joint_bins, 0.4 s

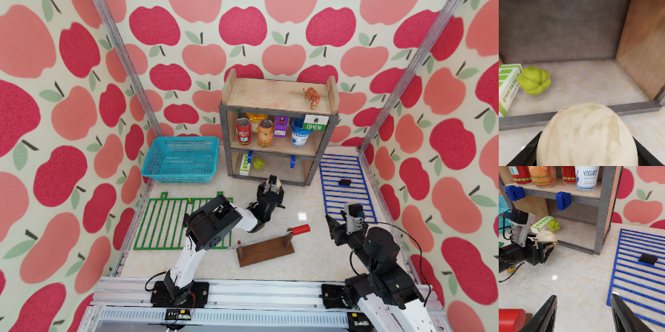R joints 21 16 26 -28 1 0, 218 -237 205, 90 27 -33, 28 -96 0, 55. L joints -49 124 61 46 -32 -10, 423 -41 73, 93 -26 -26, -27 -96 0, 70. Camera -94 55 867, 62 1 -78, 2 -100 0

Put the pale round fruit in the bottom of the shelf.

128 128 128 128 128 128 150 139 149 155 122 143 134 156
